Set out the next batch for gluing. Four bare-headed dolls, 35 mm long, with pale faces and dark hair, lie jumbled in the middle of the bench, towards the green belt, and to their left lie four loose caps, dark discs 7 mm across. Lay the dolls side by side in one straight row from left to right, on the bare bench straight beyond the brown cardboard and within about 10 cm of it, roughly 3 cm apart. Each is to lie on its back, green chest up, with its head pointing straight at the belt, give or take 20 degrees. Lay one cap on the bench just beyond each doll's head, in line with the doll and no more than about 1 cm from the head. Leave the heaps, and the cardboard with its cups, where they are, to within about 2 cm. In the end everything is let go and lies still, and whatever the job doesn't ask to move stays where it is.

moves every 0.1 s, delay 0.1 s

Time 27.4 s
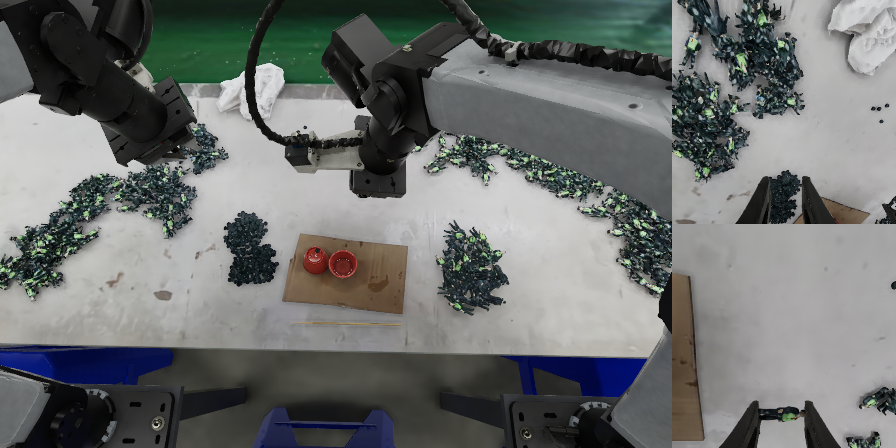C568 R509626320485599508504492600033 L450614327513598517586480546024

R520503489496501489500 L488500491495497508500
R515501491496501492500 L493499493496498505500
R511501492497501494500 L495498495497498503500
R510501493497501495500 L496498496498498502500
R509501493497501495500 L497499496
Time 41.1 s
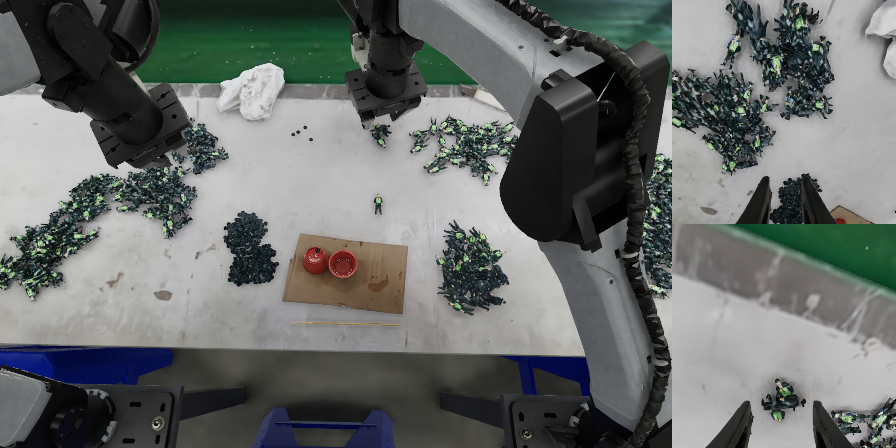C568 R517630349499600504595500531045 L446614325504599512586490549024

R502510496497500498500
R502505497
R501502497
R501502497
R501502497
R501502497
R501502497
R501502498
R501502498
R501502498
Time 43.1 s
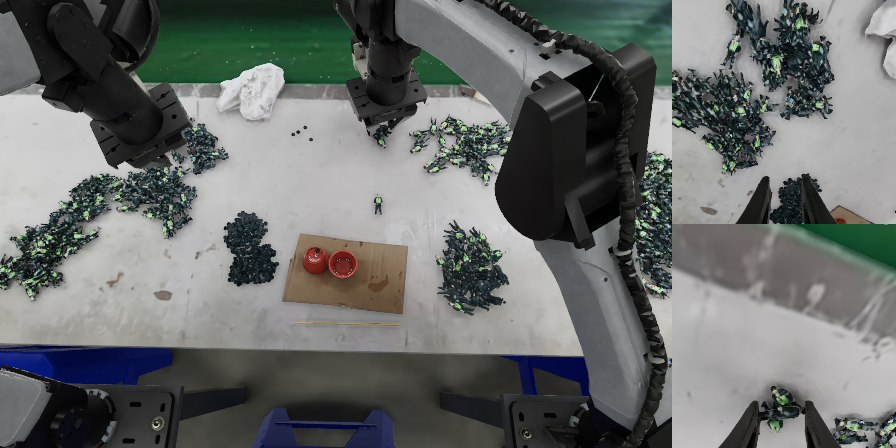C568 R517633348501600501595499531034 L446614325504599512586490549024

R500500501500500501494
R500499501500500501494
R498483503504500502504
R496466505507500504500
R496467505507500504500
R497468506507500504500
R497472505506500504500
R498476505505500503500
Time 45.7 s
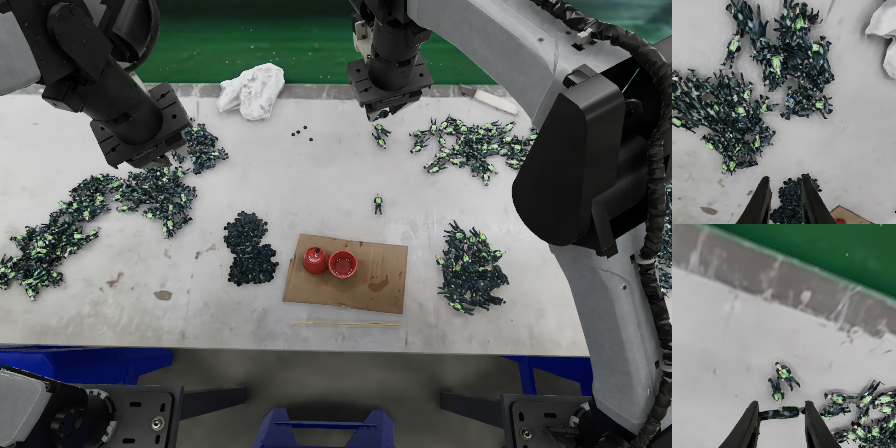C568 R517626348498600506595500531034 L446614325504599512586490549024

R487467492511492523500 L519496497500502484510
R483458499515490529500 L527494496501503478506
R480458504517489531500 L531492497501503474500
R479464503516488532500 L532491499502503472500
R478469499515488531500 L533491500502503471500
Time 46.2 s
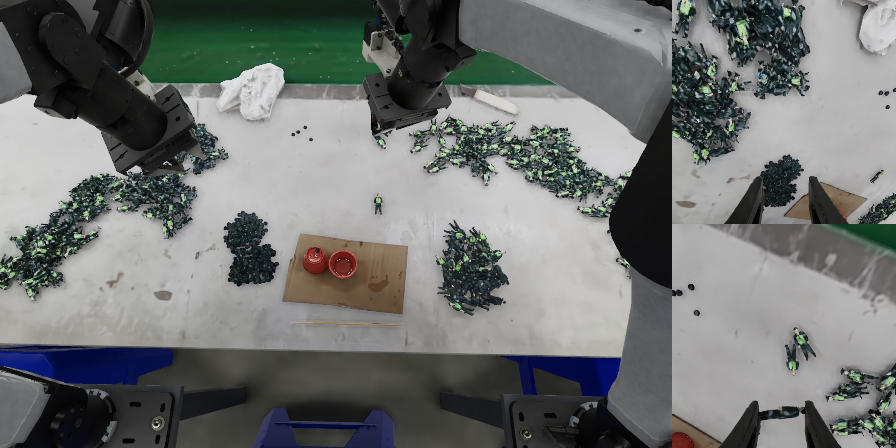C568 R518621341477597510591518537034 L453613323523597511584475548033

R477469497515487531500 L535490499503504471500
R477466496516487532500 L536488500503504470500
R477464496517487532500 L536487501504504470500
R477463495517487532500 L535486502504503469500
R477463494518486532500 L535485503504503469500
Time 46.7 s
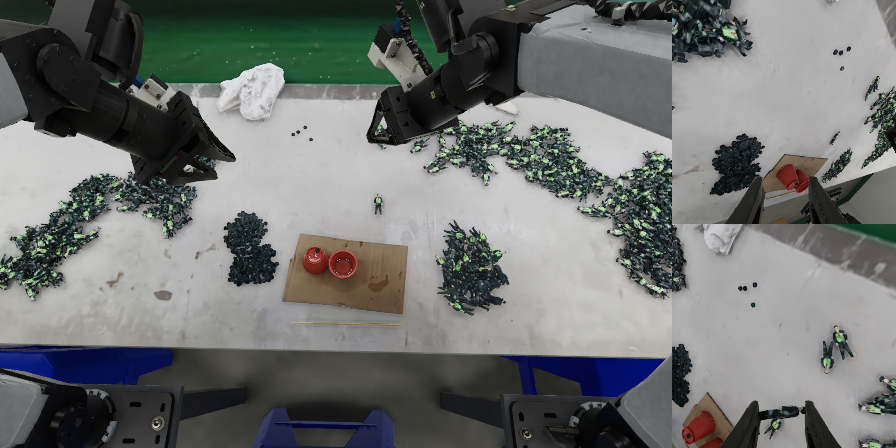C568 R515618335447584515578540547034 L464612320552585509574449545033

R477463492518486532500 L535483503504503469500
R479463490518486532500 L535481504504503468500
R479462490519486533500 L535480504504503468500
R480461489519486533500 L536479503504503468500
R481461488519487533500 L537478503505503468500
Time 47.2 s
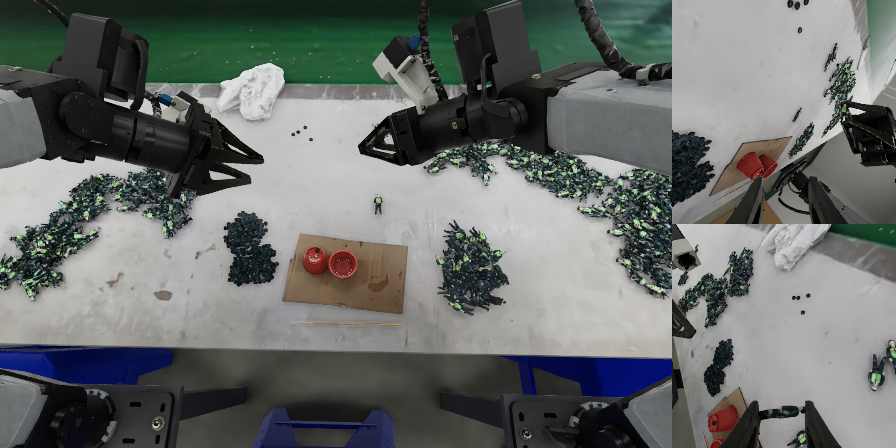C568 R510615329423561517557556560034 L475611318577563508554428544033

R482460487519487533500 L537478503505504467500
R483459486519487533500 L537477503505505467500
R485459486519487532500 L534477506506505469500
R487462488518488528500 L530480506505504472500
R490470488515489524500 L525480505506504476500
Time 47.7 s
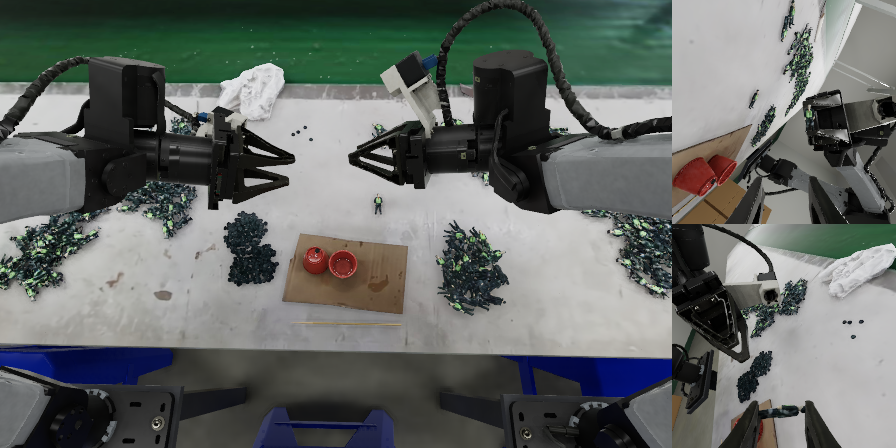C568 R505610323406531514531562572034 L487609317594534507528414544033

R493474491513492518500 L516479505506503482500
R494476490512492515500 L513479505507503484500
R495478490511493513500 L511482503506503486500
R496483489510493512500 L512489501505504487500
R497487488508494511500 L512492499504504488500
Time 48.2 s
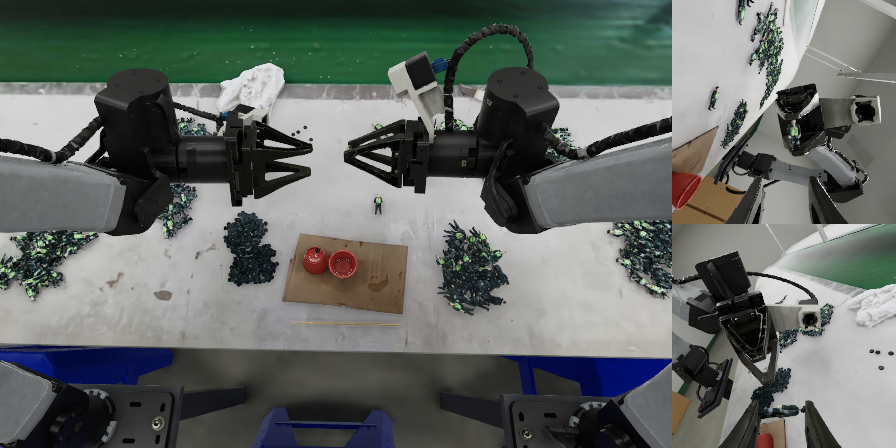C568 R503606322401512511516559579034 L493605318599515507511410542033

R497487487508494511500 L511491499504504488500
R497486487508494511500 L510491498505503488500
R497486488508494509500 L506491498505503491500
R498488490507495506500 L503491497505502494500
R498489491506496504500 L501492498504502496500
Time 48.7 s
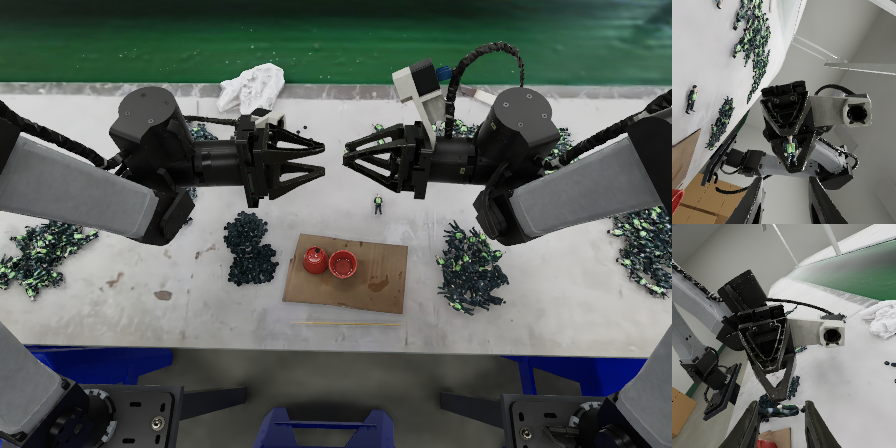C568 R502605320400502509508558581034 L497605318600505505502409541033

R498492492505496503500 L500495498503501497500
R498494492504497502500 L500498498503502498500
R499497493503497501500 L500499498503502498500
R500499496 L500501498
hold
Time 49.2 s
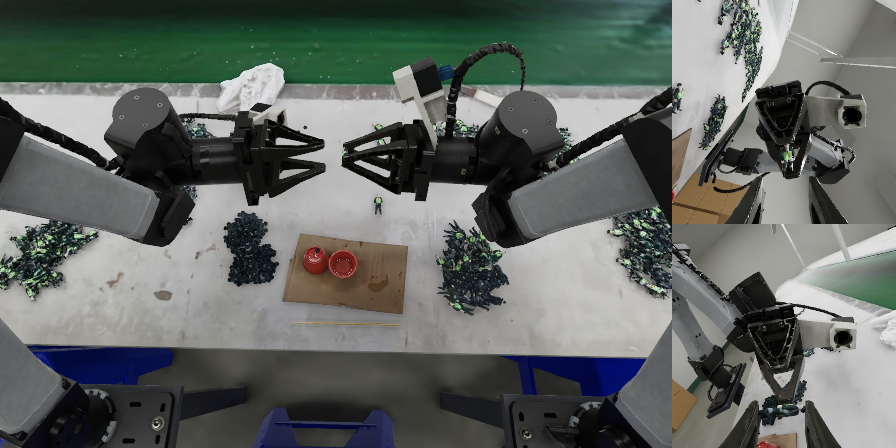C568 R502602318400499505504555584034 L497603318600502505500408539033

hold
hold
hold
hold
hold
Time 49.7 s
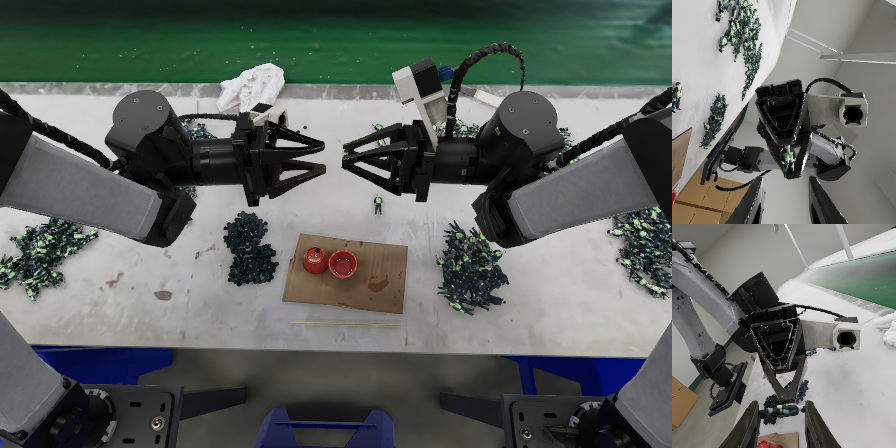C568 R502602318400499504503554584034 L497603318600501504500407537033

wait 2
L503499500
L506498499500501500500
L510498500501502500500
L512499500501503500500
L510499502
L509499503
L509499502501501500500
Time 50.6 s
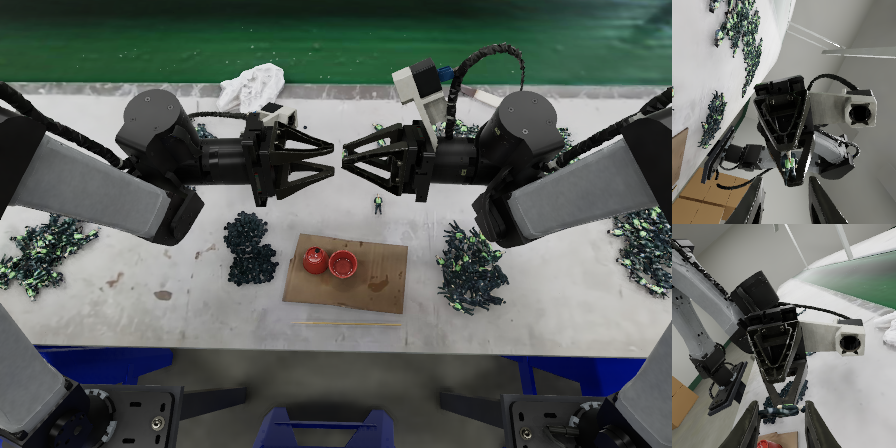C568 R502602318400499505503554584034 L500603317600501500500407537033

L509499503
L509500503501502500500
L509500503
L508499503
L505499502
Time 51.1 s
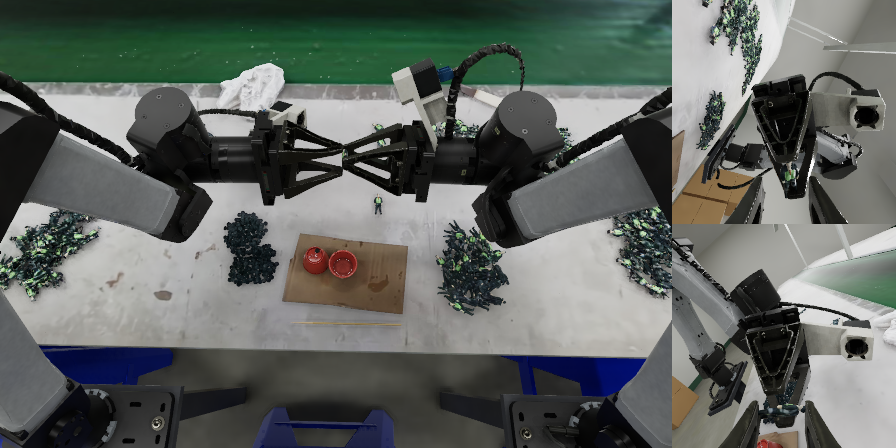C568 R502602318400499505503555584034 L503603317600500498501407536033

L503499503
L502499504
L502499504
L502499504
L502500503
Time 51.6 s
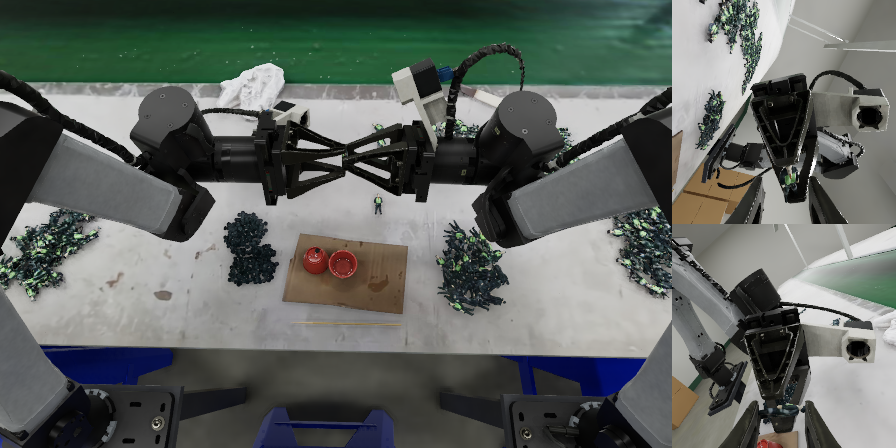C568 R502602318400499505503555584034 L503603316600500497501407536033

hold
hold
hold
hold
hold
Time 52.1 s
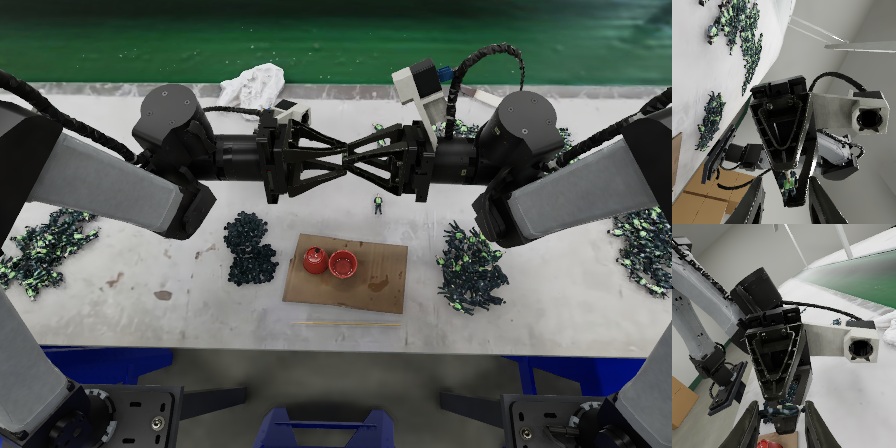C568 R502602318400499505503555584034 L504603317600500497501407536033

L500500500500500500474
L500500500500500500474
L500500500500500500487
hold
hold
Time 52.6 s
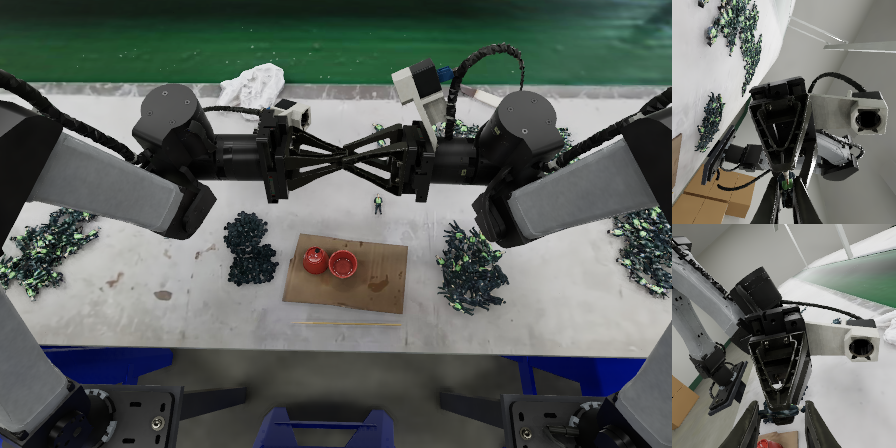C568 R502602318400499504503555584034 L504603317600500498501407536012

hold
R500499500501500501514
R500499500501500501512
R500499500501500501508
hold
hold
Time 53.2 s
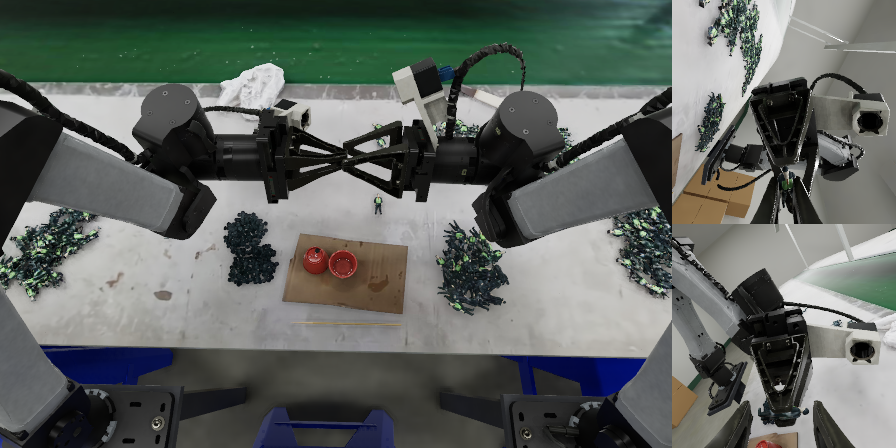C568 R502602318400498504503553585045 L504603317600501498501407536012

hold
R506502500498502499500 L498500500
R512503500497503499500 L497500500
R522504498496506498500 L492500500500498500490
R531503498495509498500 L488500500499497500490
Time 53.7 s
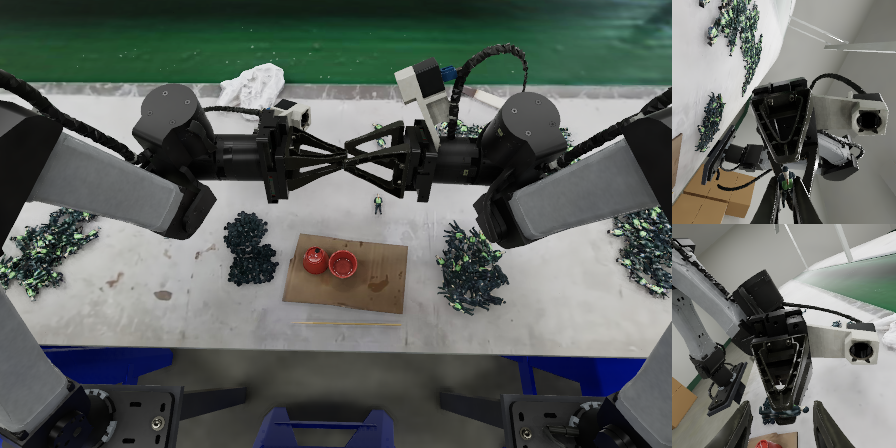C568 R503602318400498506504554584045 L504603317600501498501407536012

R532501500494510492500 L489504499501499508490
R529500503494510487500 L490507500503501516490
R526505505492509481500 L492507499506503522490
R526517504488509477500 L493509499507504525490
R527528504484510475500 L492520497505504527490
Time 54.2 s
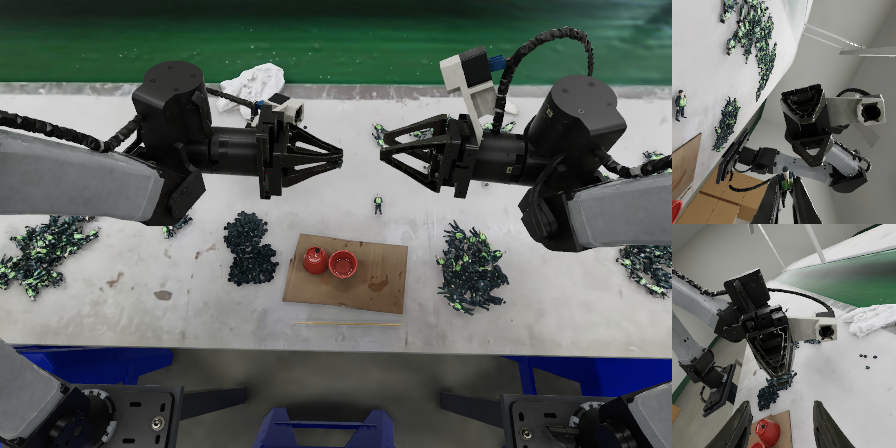C568 R515599320402509518520555581045 L502603318599514498514406531012

R528531502483510474500 L490530492501504530490
R529530499483510474500 L489530489501505531490
R529527497484509474500 L489525488502505530490
R530524497485509474500 L489520488503506530490
R531521496485509474500 L488519489503506529490
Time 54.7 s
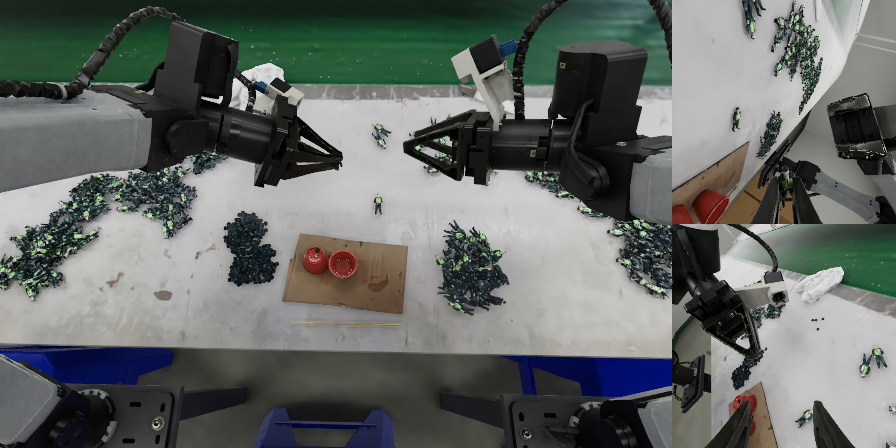C568 R524605324412538528546557568045 L501610320589546497545414523012

R532519495485509474500 L488519491504505529490
R533517494486509475500 L487521492503505530490
R533515494486509475500 L487524493502504531490
R533515494486509475500 L486524494502504531490
R533513495487509475500 L485522495503503530490
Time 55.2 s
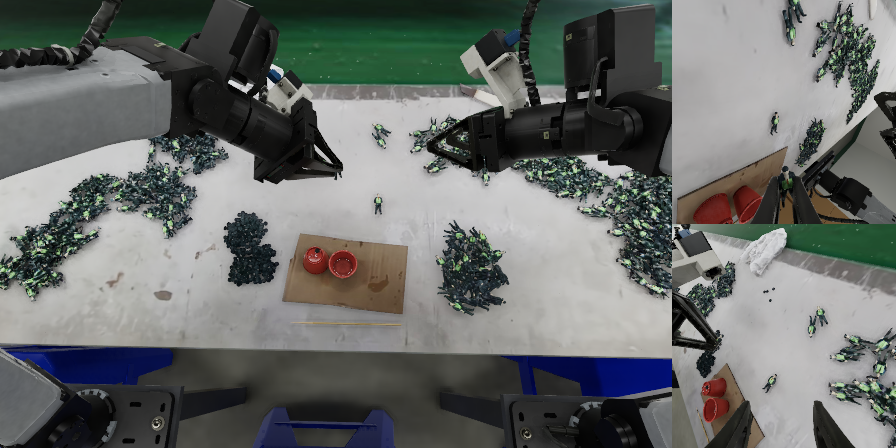C568 R534609327431565530569549552045 L501615319568573496573433512012

R534515495486509475500 L484521495503503530490
R535518494485509475500 L484519496503503530490
R535520493484510474500 L484518497503503531490
R535519492484510474500 L483518497504503531490
R535516492484510475500 L482517497504502531490
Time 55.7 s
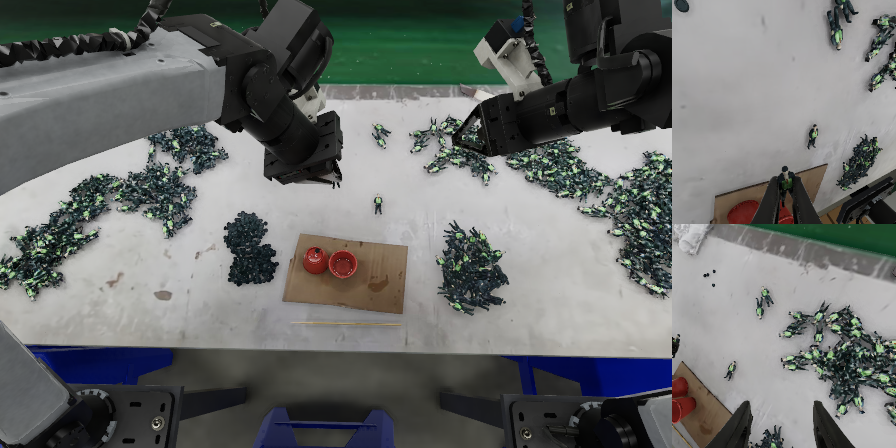C568 R545612330456585529587532538045 L500621319540592499592460503012

R535515492484510475500 L480517496504502531490
R535514491484510475500 L480516498504502531490
R534514490484510475500 L481511498502500523490
R533513490484510476500 L482507497500499516490
R525510488487508481500 L483502497499498510490
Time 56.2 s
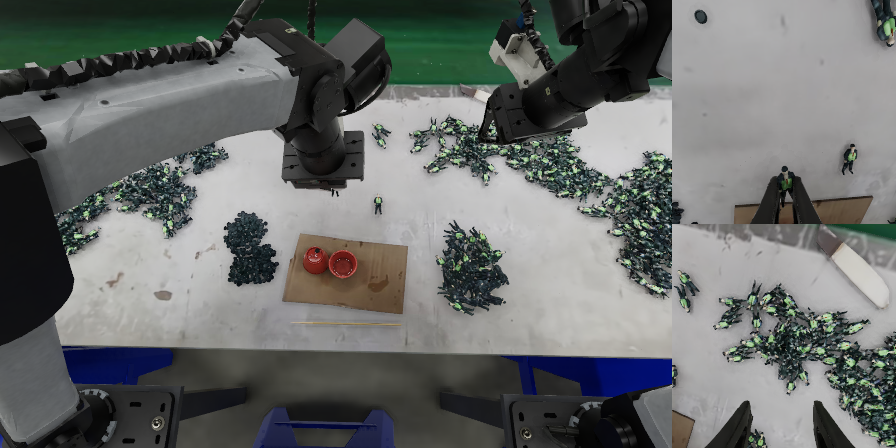C568 R556615333484597521597510524045 L499627319511599504599489495012

R517506485490505488500 L486500498499498507490
R510503483492502493500 L489501498499498505490
R505501486494501496500 L491502498498498504490
R503501488494500497500 L493501498498498503490
R502501489495500497500 L493507497497498503490
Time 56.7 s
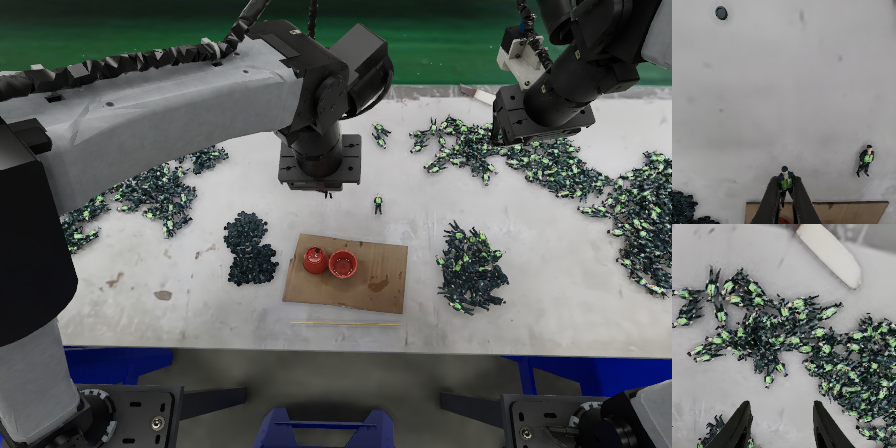C568 R561617332496599515598501518045 L497627319506600505600494495012

R502501491496500498500 L493511497497498504490
R501501493497500499500 L492514497496498504490
R501501496 L492513497496498504490
R500501498 L493511497497498504490
L493510497497498503490
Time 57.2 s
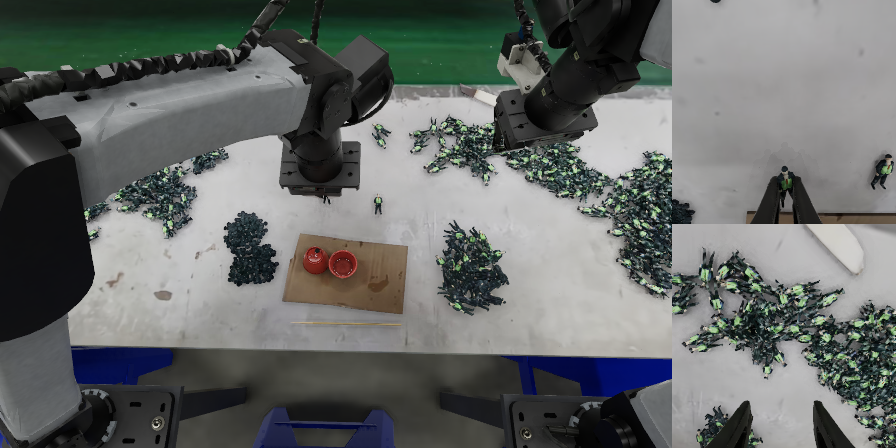C568 R561617330498599512598500518045 L496631318503600502600497495012

L493510497497498503490
L493510497497498504504
L493508497497498503490
L494505498498498503500
L495502498499498502490
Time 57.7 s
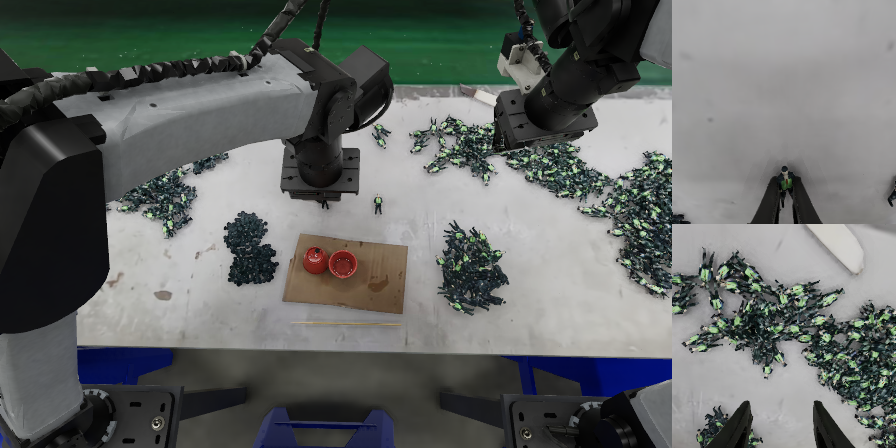C568 R561617330498599512598500518045 L496634317501600500600499495012

L495501499
L495501499
L495501499499498502504
L495501498499498502490
L495501498
L496501499
L497501499
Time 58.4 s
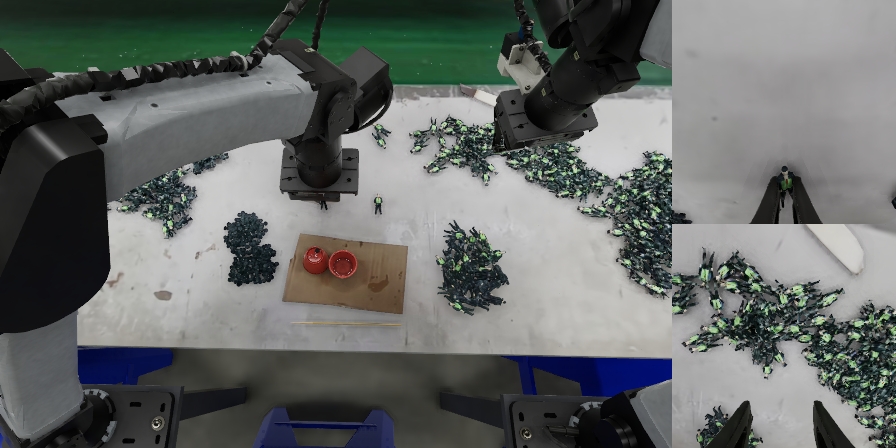C568 R561617330498599512598500518045 L495634317500600500600500496012

L498501499499500500504
L499501499499500500490
hold
L500501499499500500504
L500501499499500500490
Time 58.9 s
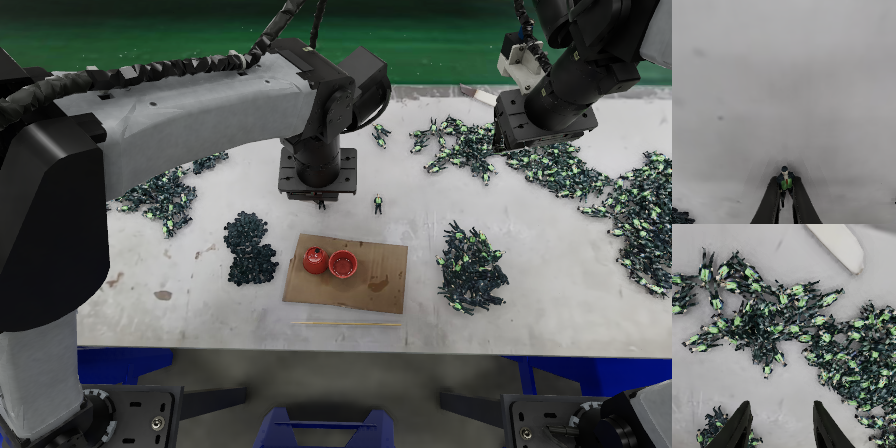C568 R561617330498599512598500518045 L494634317499600499600501497012

L500500499500500500511
L501499500500500500511
L501499500500500500509
L503499500
L506485503504500496500
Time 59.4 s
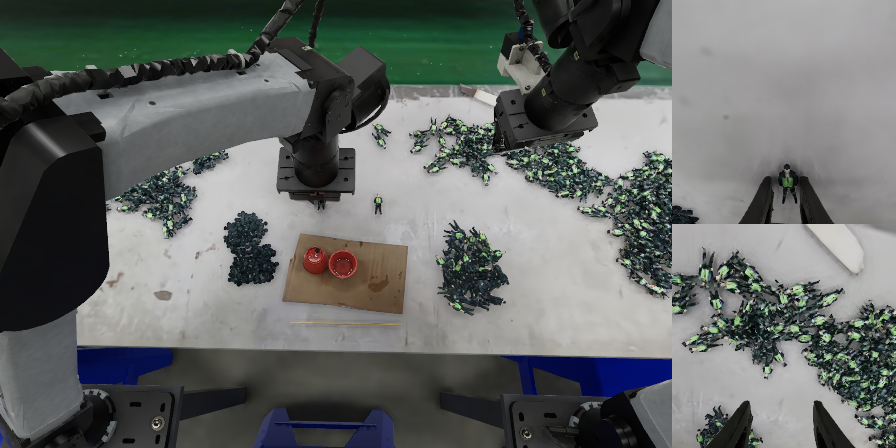C568 R561617330498599512598500518045 L494634317499600499600501497021

L508472505507501493500
L508469506507500493500
L508467506507500492500
L516467516509507493524
L523468526511514494524
L522471526510514494513
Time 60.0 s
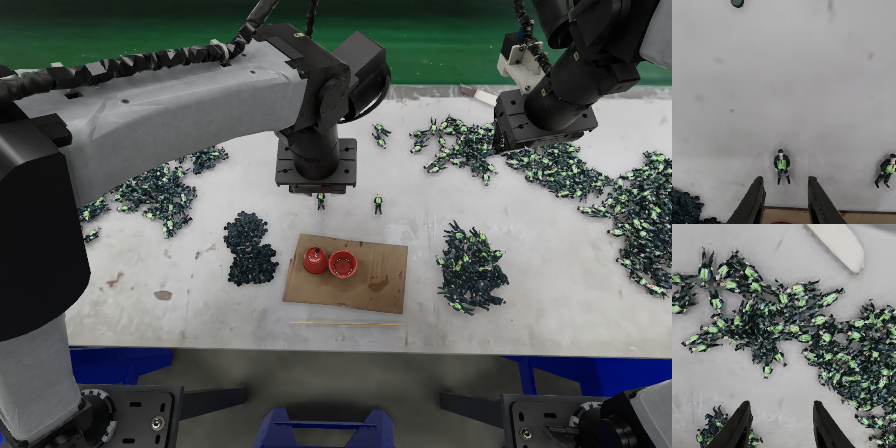C568 R561617330498599511598500518045 L496628319503600504600497495038

L524482529510518496500
L522495529509520499500
L520499527508518500500
L522497531510520499500
L524493534511521499500
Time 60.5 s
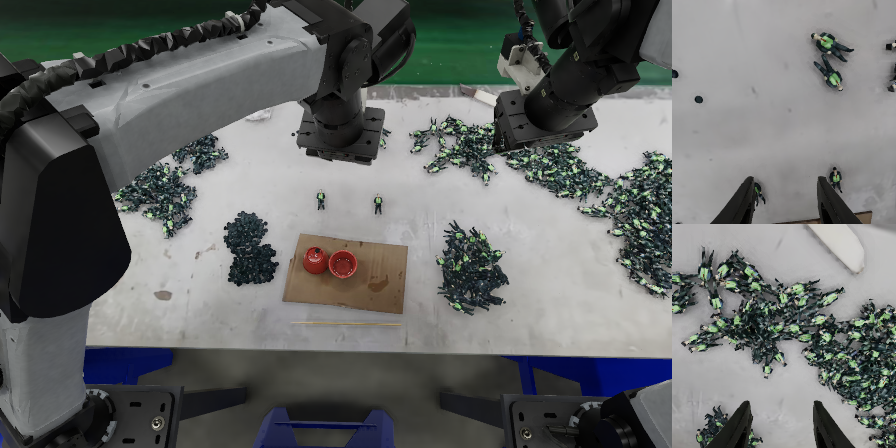C568 R561617330498599511598500518045 L505624330509599512597494476045

L523491532511519498500
L522493532510519499500
L519496529509518499500
L520496530510518499500
L513497522508514499500
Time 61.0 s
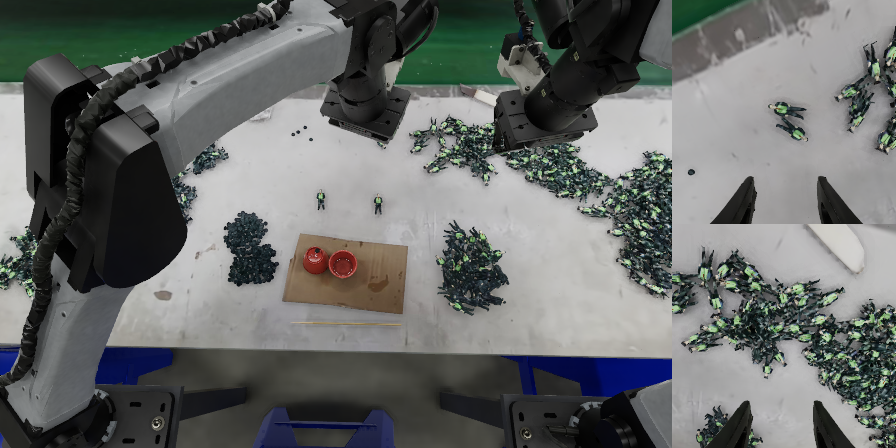C568 R561617330498599511598500518045 L514623341515597519589495455045

L511499517507513499500
L510500515507511499500
L511501516507510498500
L512501516507509497500
L513499517507508496500
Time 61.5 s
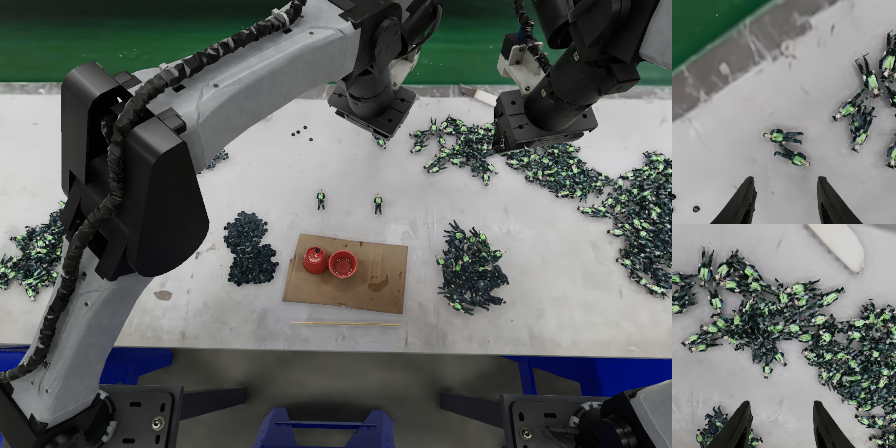C568 R561617330498599511598500518045 L516627344516597520583498444045

L513497517507508496500
L514495517508507495500
L514496516507507495500
L513495514507506495500
L512495512506505495500
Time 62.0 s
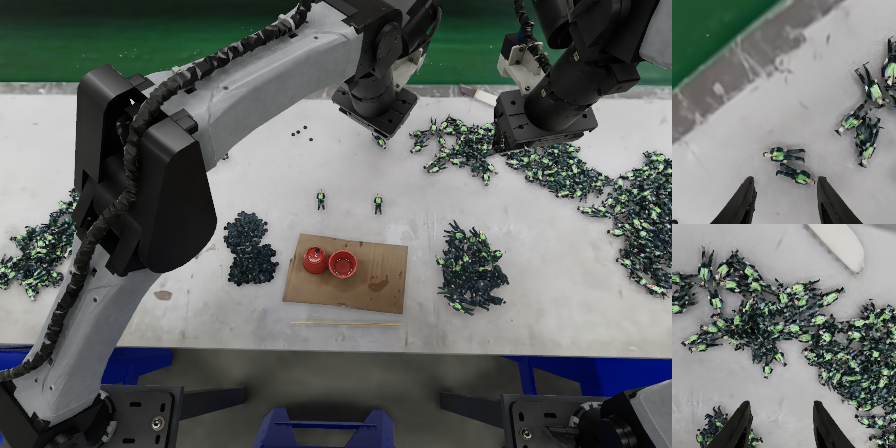C568 R561617330498599511598500518045 L517629347517596522579500439045

L510494511505503496500
L509494509504503496500
L509494509504502496500
L508493508504502496500
L508493508504501496500
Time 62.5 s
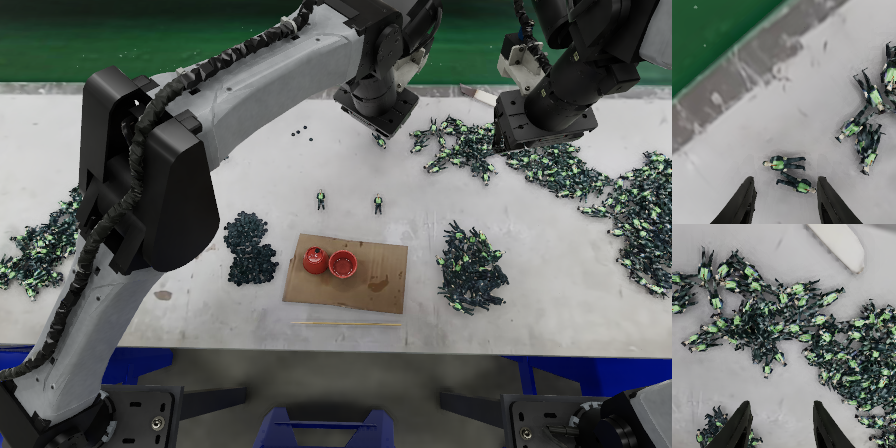C568 R561617330498599511598500518045 L518629348518596523577500437045

L506494506503501497500
L504495504502501498500
L503496502
L501498501
hold
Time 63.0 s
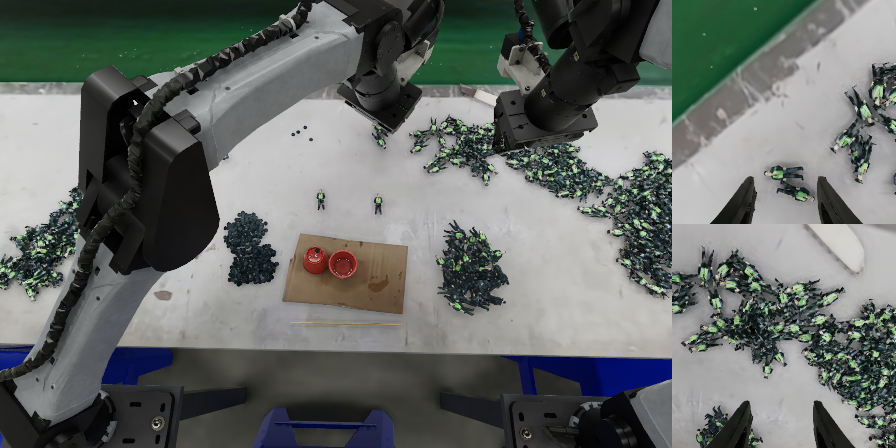C568 R561617330498599511598500518045 L520627350522594526577500436045

L499501499
L499502499
L499502499
L499502499
L499502499
L499502499
L499502499
L499502499
L497503498498499502500
L496504498496499503500
L496504498496499503500
L495503497496499502500
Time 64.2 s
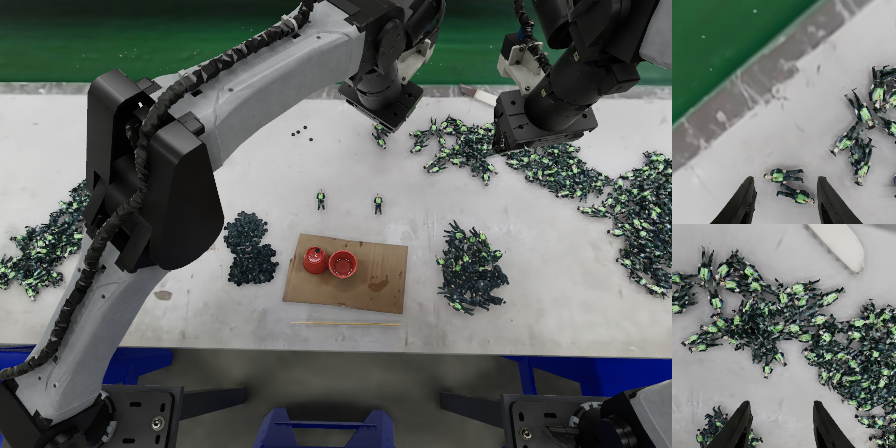C568 R561617330498599511598500518045 L520628351521594525577500436045

L495502495497499502500
L496500496
L497505496498500502500
L497509496497500502500
L497512496497500502500
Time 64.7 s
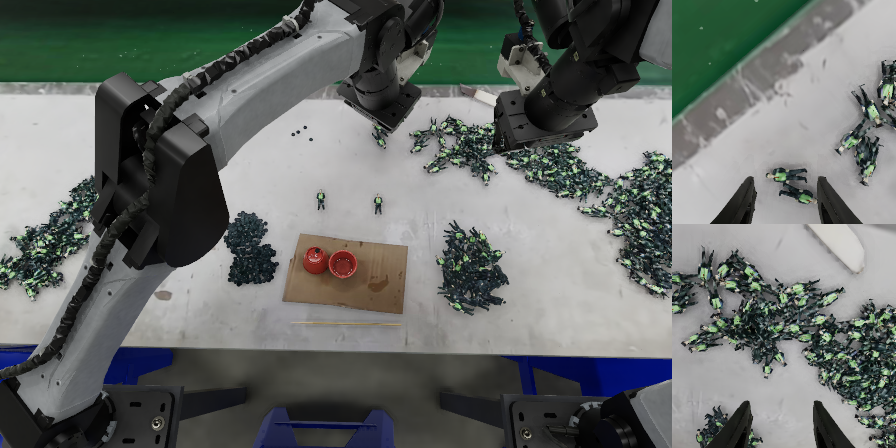C568 R561617330498599511598500518045 L519629350519595523577500436045

L497513496497499502500
L497511496498499502500
L497510496498499502500
L497512496497500502500
L497513496497500502500
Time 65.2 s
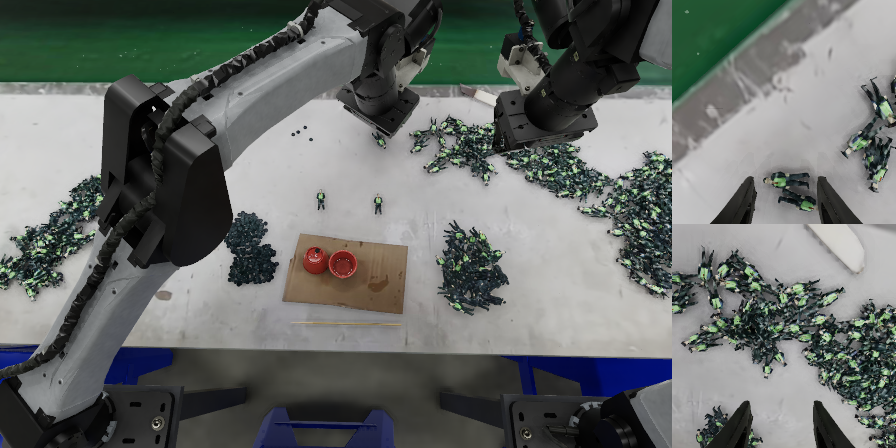C568 R561617330498599511598500518045 L519632350518596522577500436045

L497511496498500502500
L498506497
L498504497
L498504497
L498504497
L498504497
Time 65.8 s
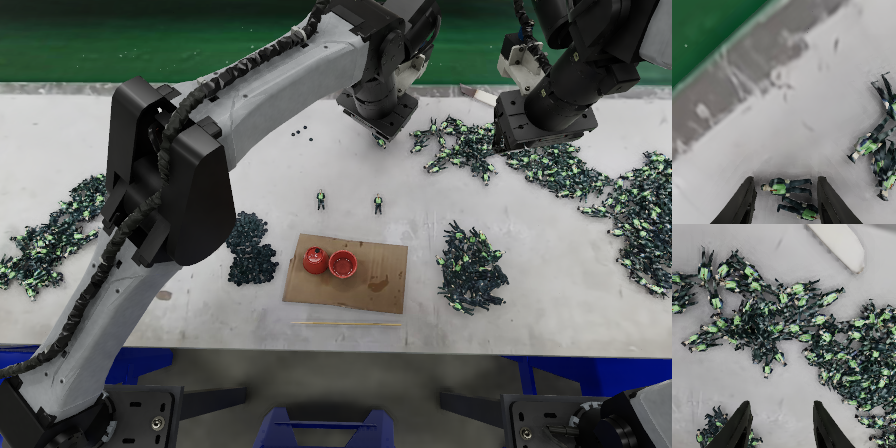C568 R561617330498599511598500518045 L519634349517596520577500436045

L498504498
L498504498
L498504497
L498503497
L498503497
